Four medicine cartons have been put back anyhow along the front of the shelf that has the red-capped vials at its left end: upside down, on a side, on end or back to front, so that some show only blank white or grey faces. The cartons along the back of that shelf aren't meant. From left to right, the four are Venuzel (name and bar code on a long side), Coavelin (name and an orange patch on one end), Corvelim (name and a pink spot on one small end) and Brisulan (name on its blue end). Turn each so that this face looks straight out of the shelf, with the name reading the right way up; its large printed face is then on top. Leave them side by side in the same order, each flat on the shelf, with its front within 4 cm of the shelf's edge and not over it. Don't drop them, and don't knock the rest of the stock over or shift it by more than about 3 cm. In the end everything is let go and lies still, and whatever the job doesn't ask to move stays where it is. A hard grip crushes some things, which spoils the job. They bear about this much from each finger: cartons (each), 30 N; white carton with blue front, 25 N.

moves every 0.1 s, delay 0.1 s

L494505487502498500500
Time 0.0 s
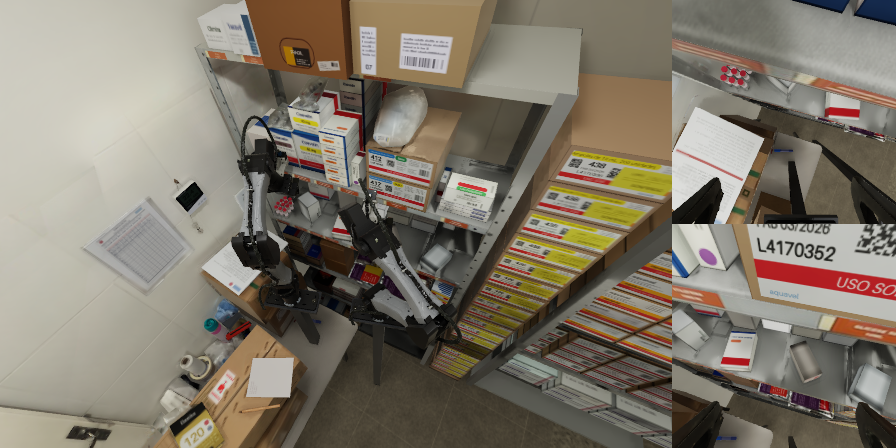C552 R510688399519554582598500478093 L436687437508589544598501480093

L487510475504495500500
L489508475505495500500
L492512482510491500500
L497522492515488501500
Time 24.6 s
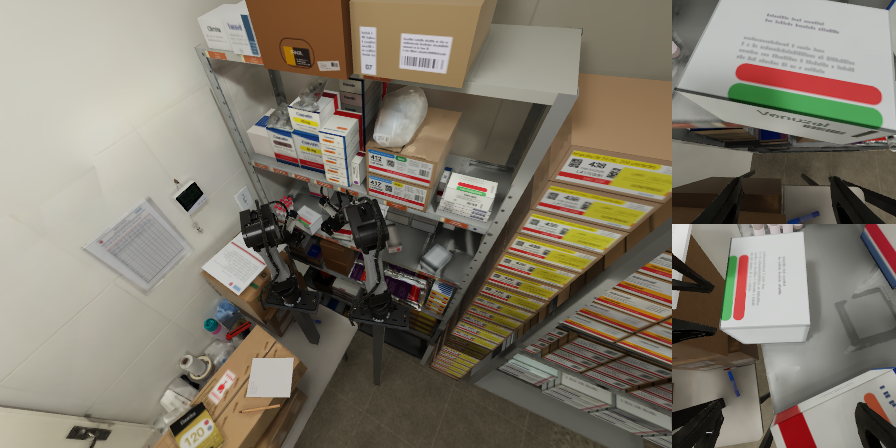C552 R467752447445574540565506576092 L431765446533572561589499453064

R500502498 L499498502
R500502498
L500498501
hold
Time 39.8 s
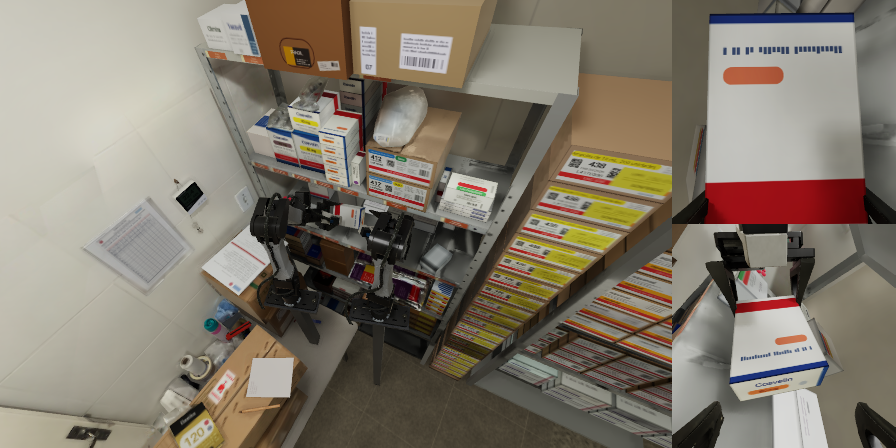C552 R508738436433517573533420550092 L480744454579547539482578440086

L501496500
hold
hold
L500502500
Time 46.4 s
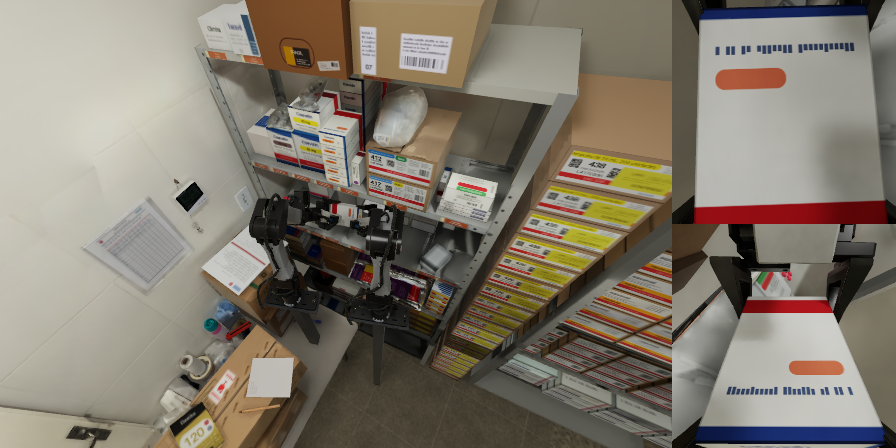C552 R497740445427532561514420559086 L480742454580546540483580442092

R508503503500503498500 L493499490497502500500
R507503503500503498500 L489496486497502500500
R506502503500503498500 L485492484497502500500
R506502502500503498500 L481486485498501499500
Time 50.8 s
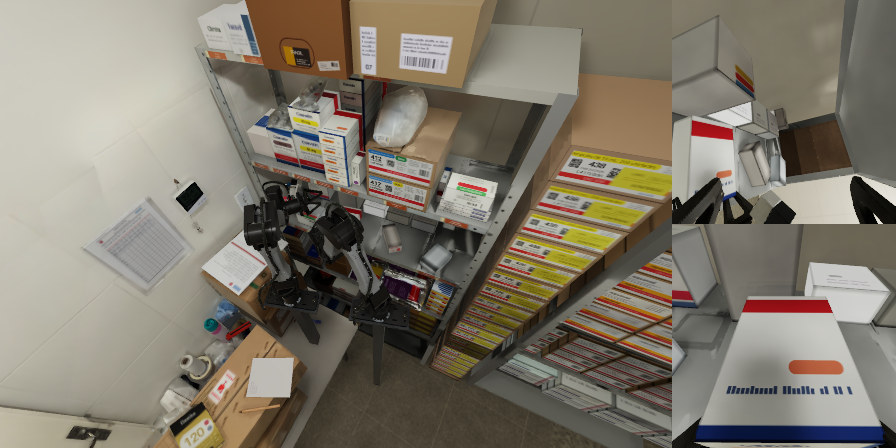C552 R483761445539535585591494460086 L463719455592510537521405475092

R499507497504505502500 L497500498490499494500
R497506498504504502500 L497500498491499495500
R497505500505503502500 L497501497491499496500
R496505500505503502500 L497502497491499496500
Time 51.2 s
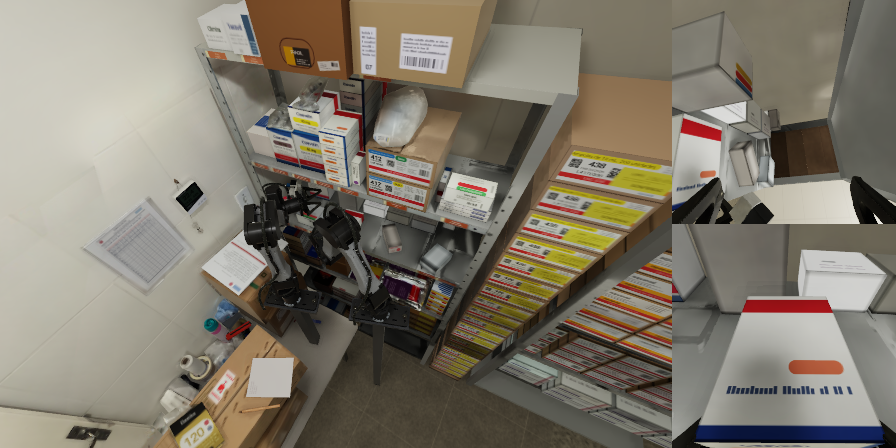C552 R484765444542536583590495457086 L463718456592509538516403483092

R497502500505503502500 L497502497493499497500
R496499500504502502500 L497502497495499497500
R497498499503502501500 L498502497497500498500
R497498499503501501500 L498502497
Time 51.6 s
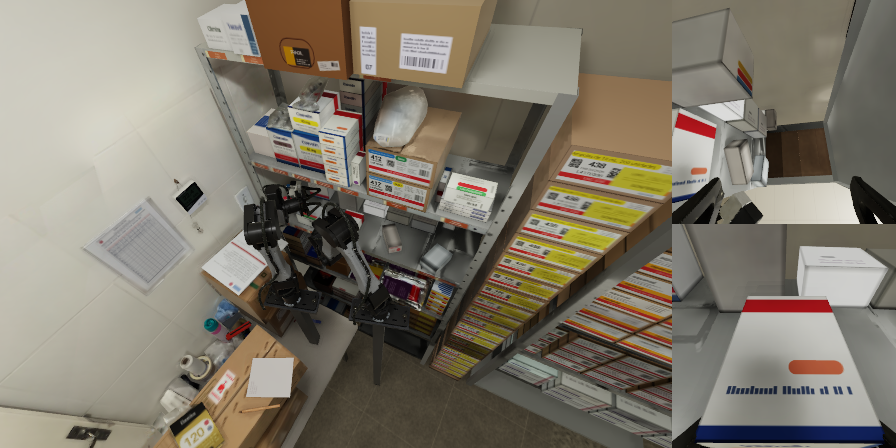C552 R483766445543535583589497455086 L463718456592508538514402488092

R497498499503501501500 L498504496
R497498499503501501500 L498504496
R497498500503501501500 L499503497
R498498500503501500500 L500502498
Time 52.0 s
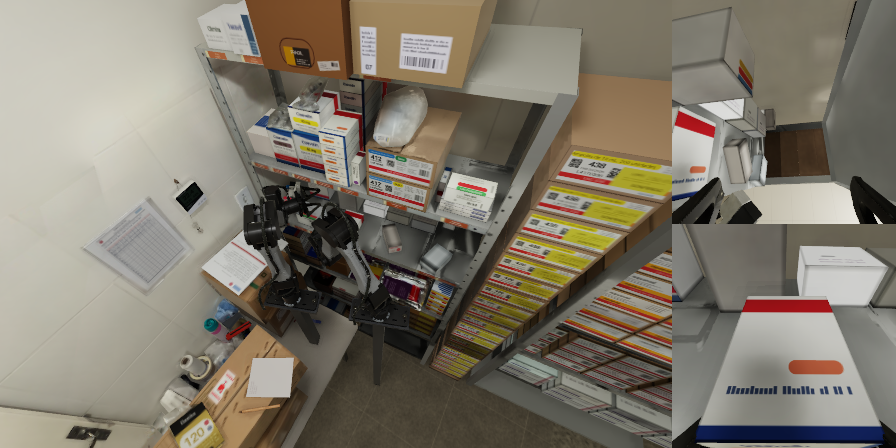C552 R483767444543535583589497455086 L462718456592508538513401490092

R499497501
R500497501
R500498501
hold
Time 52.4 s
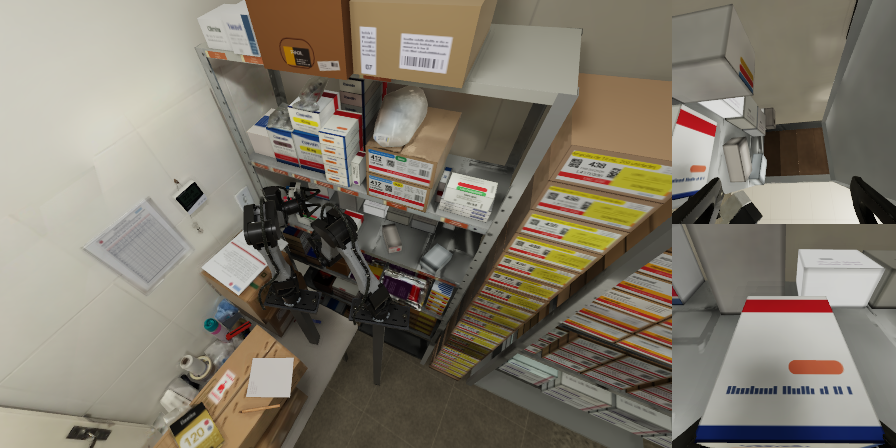C552 R483766444544533584589498454086 L462719455592508538513401490092

hold
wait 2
R499504500
R499508499500501500500
R499507499500501500514
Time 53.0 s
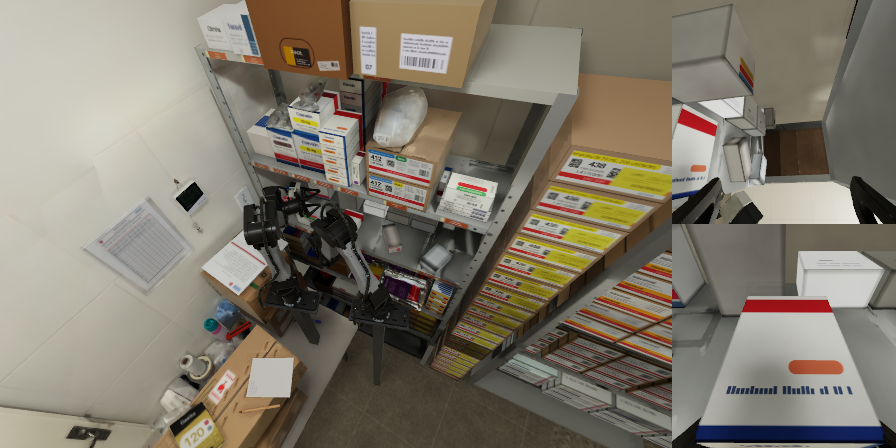C552 R483766445544533584589499454086 L462719455592508538513401490092

R499504499500501500508
R499502499499500500506
R499502498
R498502494
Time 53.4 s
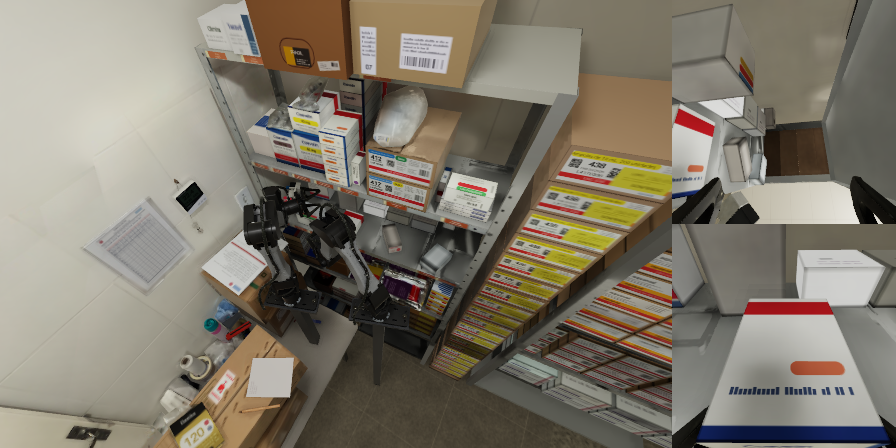C552 R482767445545532584588499453092 L462719455592508538513401490092

R497500490
R495498486
R494496483
R494492480
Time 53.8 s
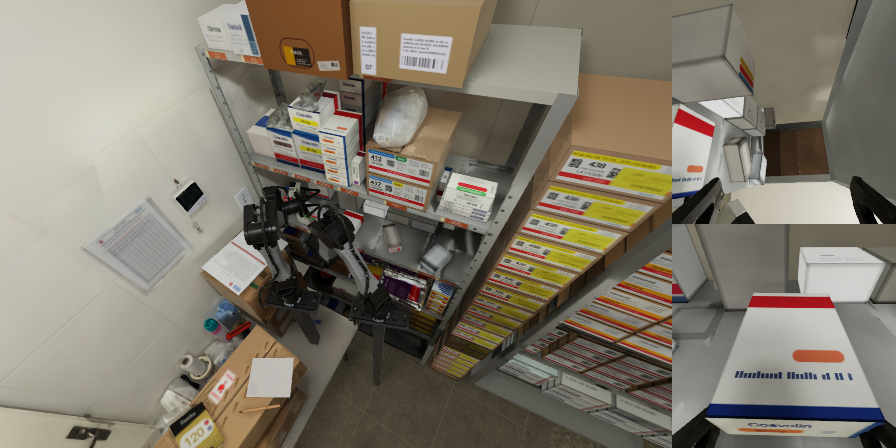C552 R480768443544532584589499454092 L462719455592508538513401490092

R495488479
R496487476 L506502498498500500500
R497488474 L513505495496500499500
R511484471493499501500 L520507493494500498500
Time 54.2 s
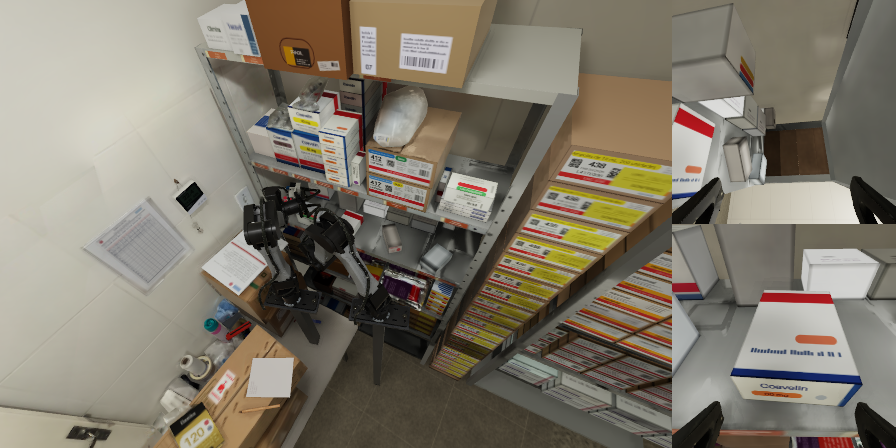C552 R476765437543532585589500455092 L463719455592508538513401491092

R524479469487497503500 L525508492493499498500
R527481475487497503500 L519504496495499499500
R529487480485493504500 L518504497495498498500
R534496481481490503500 L520504498495497498500
